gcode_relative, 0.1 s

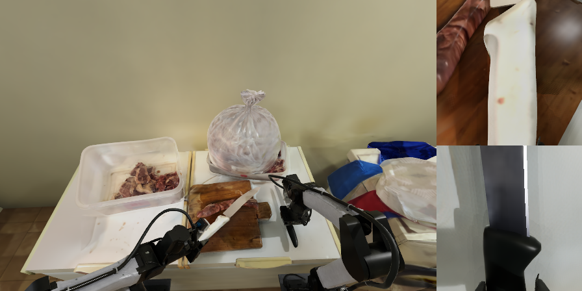R 232 -275 43, -2 -1 -100, 1 -100 1, 31. L 172 83 87, 48 -59 -65, -78 -63 -1, 35. Camera -89 6 886, 68 0 -74, -3 -100 -3

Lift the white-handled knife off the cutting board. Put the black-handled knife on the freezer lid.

T1 G91 G1 X0.2 Y-1.1 Z-3.1 A0.0 B0.0 C0.0 S0.0
T2 G91 G1 X0.0 Y-0.1 Z-0.3 A0.2 B0.1 C0.0 S0.0
